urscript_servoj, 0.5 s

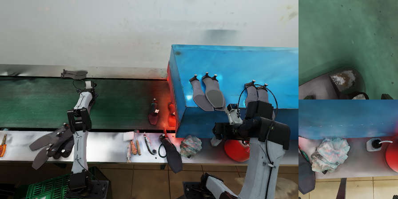R joints -23 62 90 -92 -10 -18, 187 -356 314, 47 -1 -88, -3 -100 0, 92. L joints 11 160 146 -44 -17 -53, 626 475 17, 45 38 -81, 86 -43 28, 68. Camera -109 2 856, 67 -1 -75, 0 -100 2
servoj([-0.3964, 1.0848, 1.5744, -1.6023, -0.1687, -0.3209]) # right
rq_move(0) # right
servoj([0.1859, 2.7896, 2.5423, -0.7612, -0.2895, -0.9260]) # left
rq_move(67) # left

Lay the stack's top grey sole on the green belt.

servoj([0.1921, 2.7233, 2.5114, -0.7360, -0.2919, -0.9292]) # left
rq_move(63) # left
